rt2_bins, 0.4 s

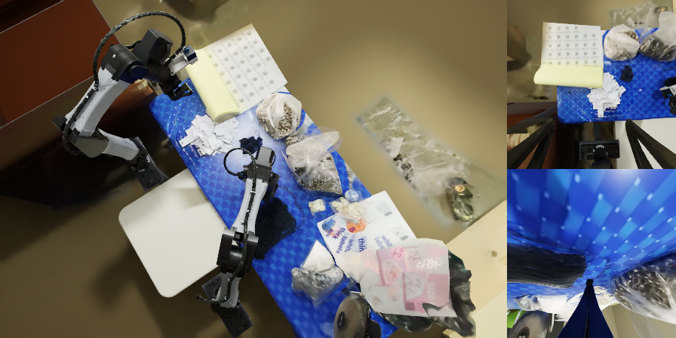R 356 -70 64, 23 -24 -94, 85 52 7, 0. L 282 350 314, 47 -1 -88, -3 -100 0, 93. Camera 185 -204 1256, 13 20 -97, 83 -56 0

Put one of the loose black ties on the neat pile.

0 105 114 122 125 132 94 255 128 128 128 128 128 128 0
